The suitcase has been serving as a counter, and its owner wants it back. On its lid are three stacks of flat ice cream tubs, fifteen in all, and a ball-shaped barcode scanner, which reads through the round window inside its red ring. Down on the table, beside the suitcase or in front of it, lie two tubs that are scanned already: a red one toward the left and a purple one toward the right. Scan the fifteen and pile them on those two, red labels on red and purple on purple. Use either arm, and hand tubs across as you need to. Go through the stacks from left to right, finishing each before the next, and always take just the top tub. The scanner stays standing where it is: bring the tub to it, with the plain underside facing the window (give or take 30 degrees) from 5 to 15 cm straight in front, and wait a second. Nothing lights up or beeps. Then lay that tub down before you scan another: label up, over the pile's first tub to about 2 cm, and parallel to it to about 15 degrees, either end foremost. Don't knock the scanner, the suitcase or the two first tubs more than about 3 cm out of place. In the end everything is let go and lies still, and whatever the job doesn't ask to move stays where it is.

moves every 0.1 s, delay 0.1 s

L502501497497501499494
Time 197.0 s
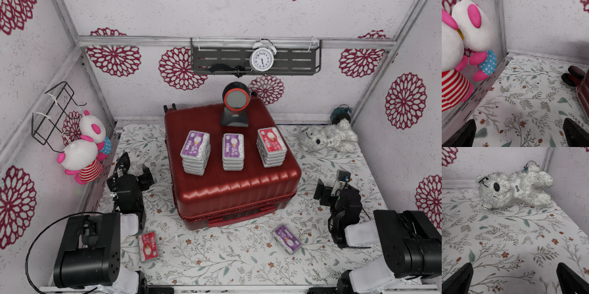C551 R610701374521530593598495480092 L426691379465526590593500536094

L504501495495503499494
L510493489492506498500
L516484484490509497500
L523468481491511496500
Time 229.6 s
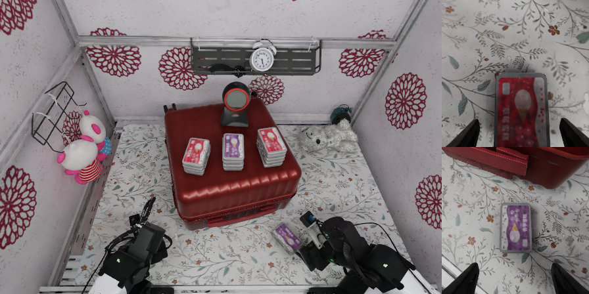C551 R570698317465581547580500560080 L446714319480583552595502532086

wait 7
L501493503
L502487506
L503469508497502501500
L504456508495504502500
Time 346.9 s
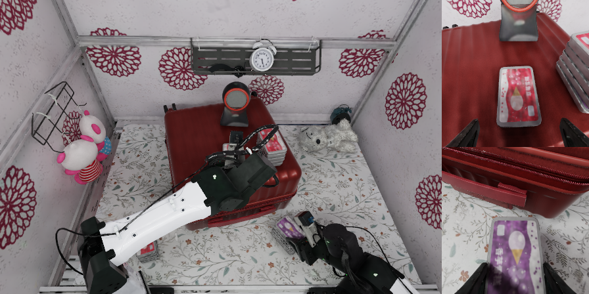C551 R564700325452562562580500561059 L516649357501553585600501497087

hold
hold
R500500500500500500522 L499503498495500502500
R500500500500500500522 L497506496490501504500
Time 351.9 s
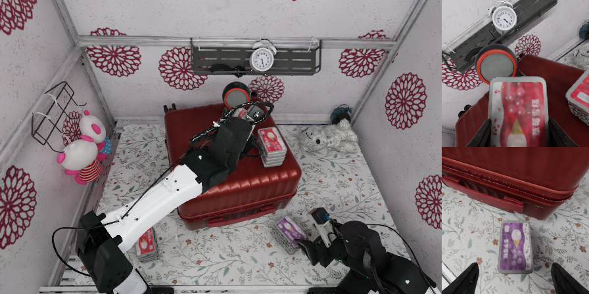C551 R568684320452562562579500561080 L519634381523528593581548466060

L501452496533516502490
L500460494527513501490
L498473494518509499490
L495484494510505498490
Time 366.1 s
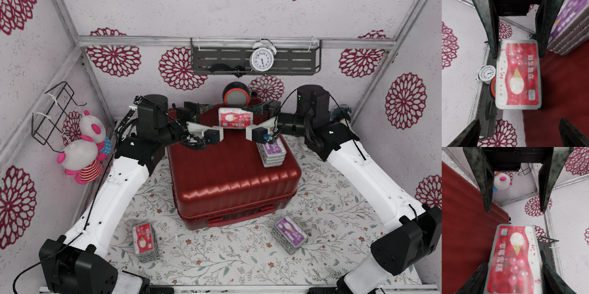C551 R521626378412526540494411545059 L502627378576525560506589455085

hold
L499502500
L499503500
L499502500
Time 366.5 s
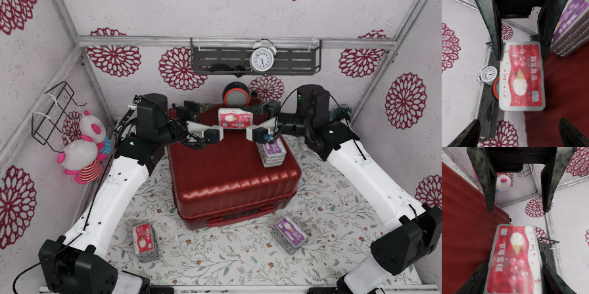C551 R521627378412527539493411545059 L502626378576525560506589456085

L499502500
L499502500
L499502500
hold
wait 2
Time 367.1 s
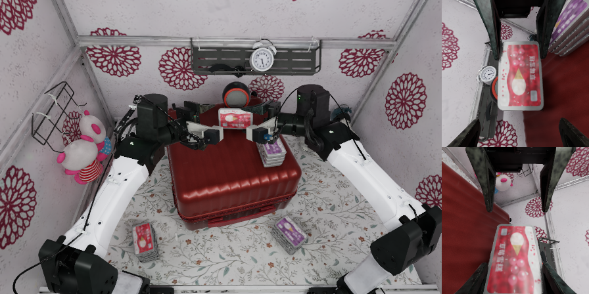C551 R521627378412527539493411545059 L502627378576525560506589455085

hold
L506500504501498500500
L512500507501497500500
L519501508
L524501510
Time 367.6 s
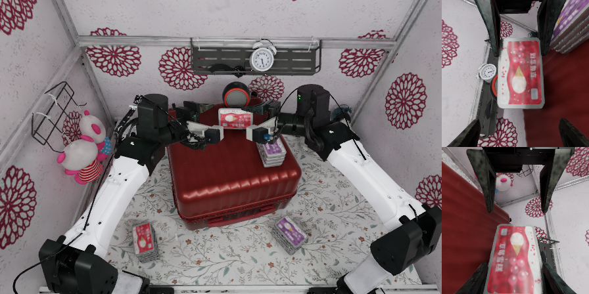C551 R521626378412527539493411545059 L502627379574526562506589455085

L523502509
L520502508500500498500
L516500505
L514499504500501498500
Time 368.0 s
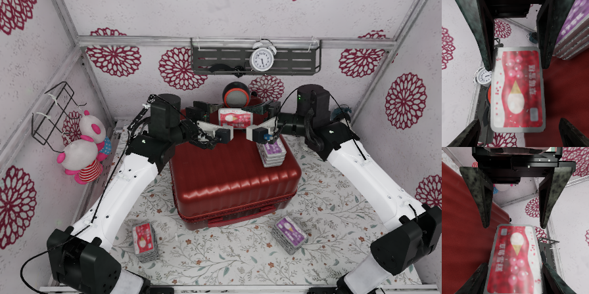C551 R521626378412527539493411545059 L508629380574527562505589455085

L512498502
L509498502
L508498502
L507498502
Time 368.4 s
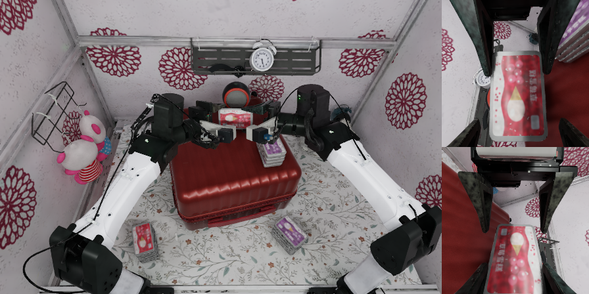C551 R521626378412527539493411545059 L510629381574527561505589455085

L507499502
L507499502
L506500501
L504499501
L502498500
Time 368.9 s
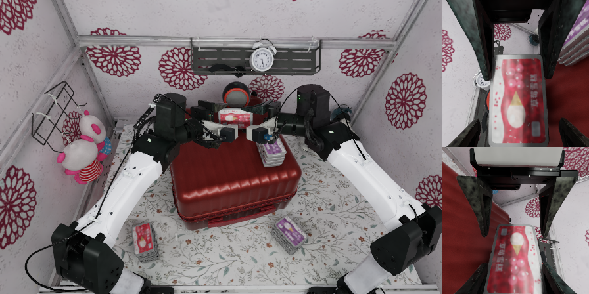C551 R521626378412527539493411545059 L511629381575526561506589455085

hold
hold
hold
hold
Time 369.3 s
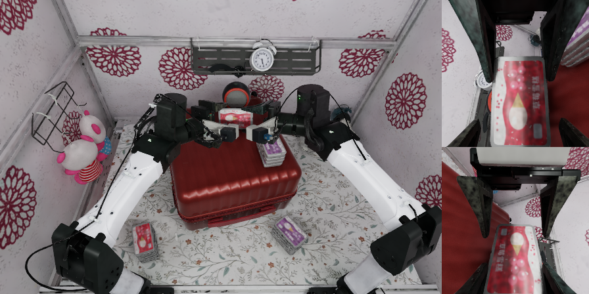C551 R521627378412527539493411545059 L511628381575525561507589455085

L500500500500500500465
L500501500500500500465
L500501500500500500480
L499500500500500500491
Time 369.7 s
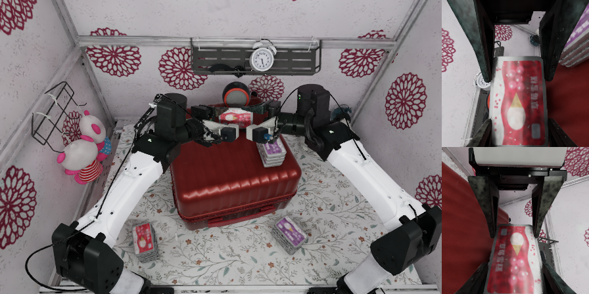C551 R521626378412526539493411545059 L511629381575526561506589455059

L500500500500500500491
L500500500500500500491
R500501499500500500522
R500501499499500500522
R500501499499500500515
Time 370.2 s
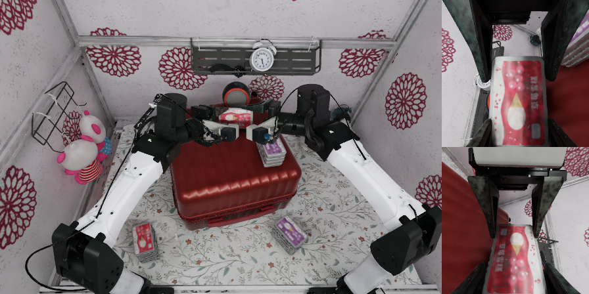C551 R521626378412526539493411545072 L511629381575526561506589455059

hold
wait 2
R506500494499499500508 L492501500500501500490
R512499489498499500508 L485501500500502500490
R525498485490507502505 L466506494494495497490
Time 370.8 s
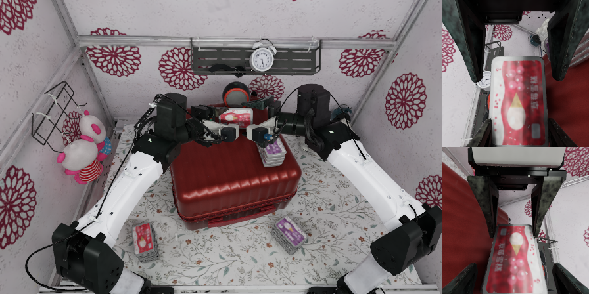C551 R521626379412526539494411545085 L511629381575525561507589455059

R536496480483515505500 L448511489489488493490
R538497481475528510500 L435518475480474487490
R537500486469537513500 L432518465475463482490
R531510492466542515500 L439521457474459481490
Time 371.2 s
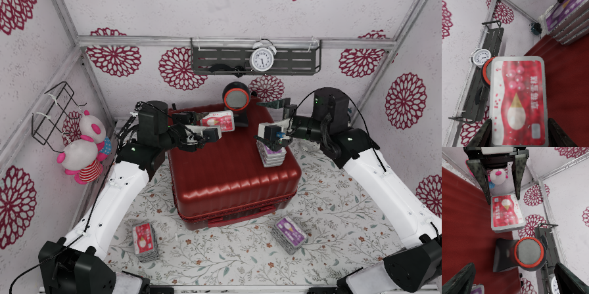C551 R531623374418527550507418556087 L496633379566529569520582447059

R527519495465543516500 L442526455473457480490
R525528496465543516500 L444536455473456481490
R527530496466543516500 L444543453472456481490
R528530494468544517500 L447545450473456481490
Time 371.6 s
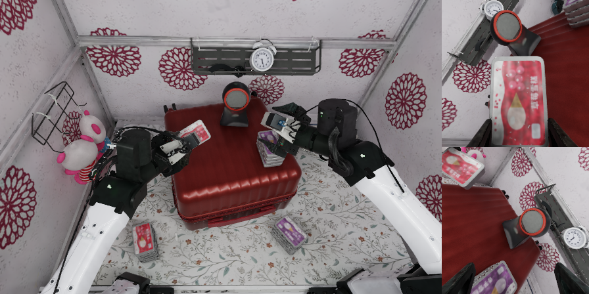C551 R537624371436534569542441569087 L480637364541535584557562446059

R528529491470544517500 L446545448475456481490
R527529488471544517500 L446546446476455482490
R527527486473544517500 L446549445477455482490
R526522486475543517500 L448552445478455483490
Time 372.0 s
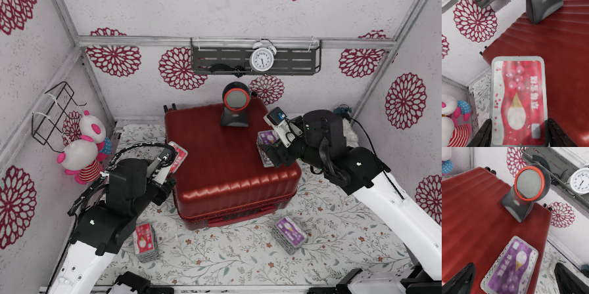C551 R541632367459549577575470559087 L467646347516548586585537463059

R523521487477542517500 L450554445479455483490
R516521490480535514500 L454557446479456484490
R511520491483529510500 L458561448480456484490
R504511495491517506500 L463565450481458485490
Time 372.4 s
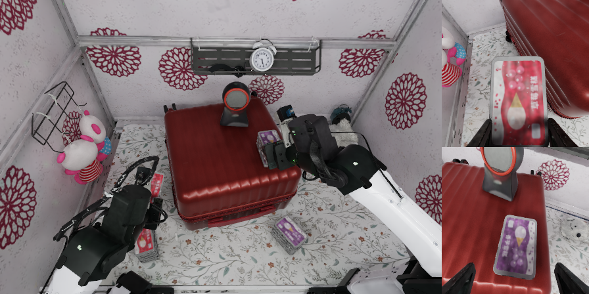C551 R545636363477560577594494533087 L456659332497562578599514493059

R499503498497508503500 L467566451482459485490
R499500499499503501500 L474562460485466488490
L481558468488473491490
L488548479493483495490
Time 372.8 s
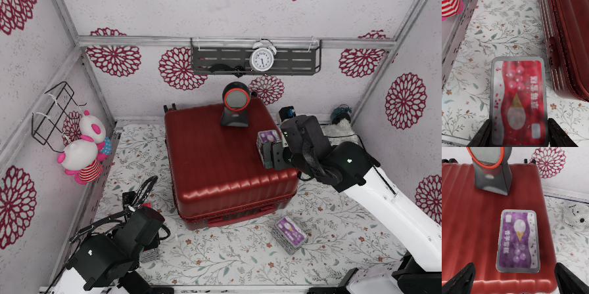C551 R545637363481563575597501524087 L451678320486577562597499524059

R500502500 L492540487496491499490
R500503500 L493531493498497502490
R500502500 L494525497500499503490
L493519498500500504490
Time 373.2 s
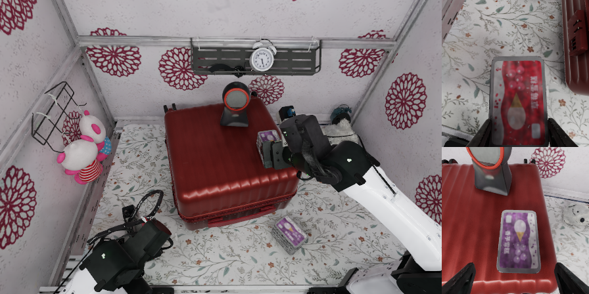C551 R545638363481563575597500524087 L451690316484581556595496532059

L493515498500501505490
L491512497499501505490
L490511496499500506490
L490509495499500506490
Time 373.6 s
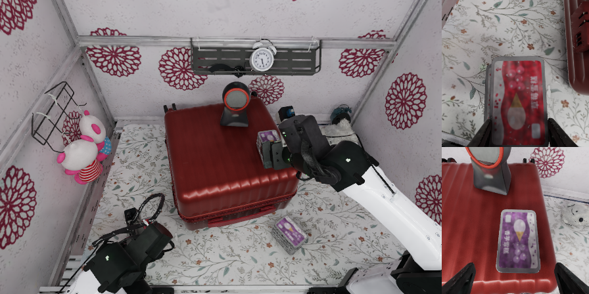C551 R545638363482563575597500523087 L451694316485581557595495532059

L490508495498501506490
L490507496499500506490
L489506496499500506490
L490506496498500506490
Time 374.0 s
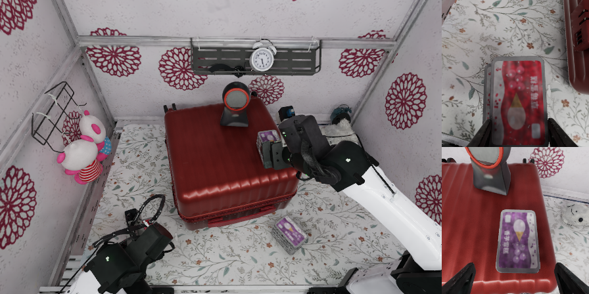C551 R545638363482563575597499523087 L451695316485581557595495531059

L489506496499500506490
L491505496499500506490
L492503497499500505490
L494501498499500504490
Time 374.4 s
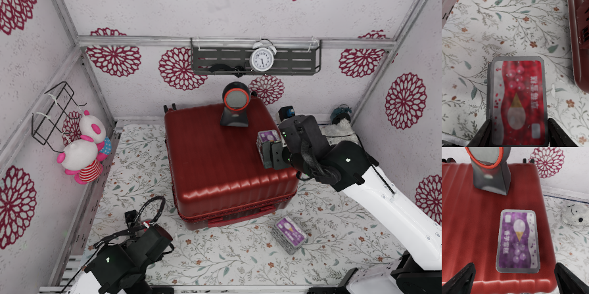C551 R545638363482563575597499523087 L450696315483581556595498531059

L496500499
hold
hold
hold
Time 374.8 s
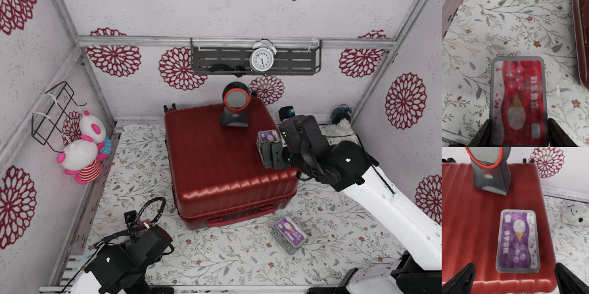C551 R545638363482563575597499523087 L449696315481581556595501531059

hold
R500502508502502501500 L500500500500499499522
R501504516503503502500 L500500500500499499522
R499509521503503502500 L501500500500499499515
